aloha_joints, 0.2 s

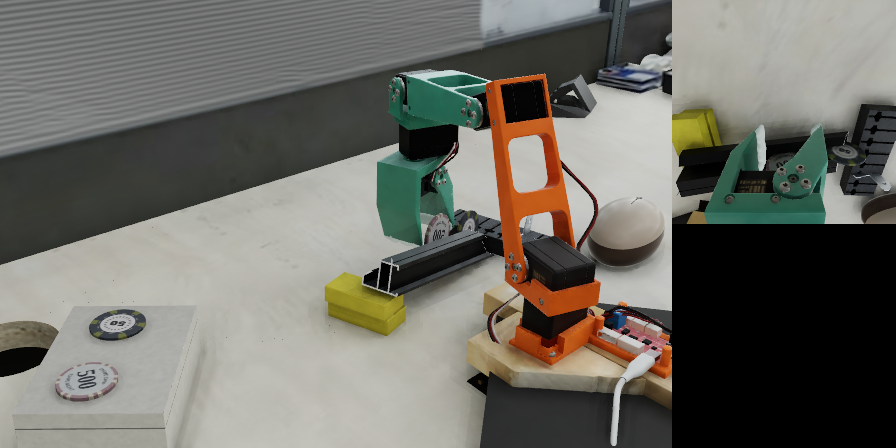R joints 55 17 -16 84 -50, 113 -156 46, -2 0 -100, -40 -92 1, 37. Camera 20 499 352, 22 -88 -42, -97 -24 -1
[0.958, 0.294, -0.285, 1.463, -0.874, 0.43]

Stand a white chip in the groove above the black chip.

[0.947, 0.304, -0.292, 1.469, -0.890, 0.00]
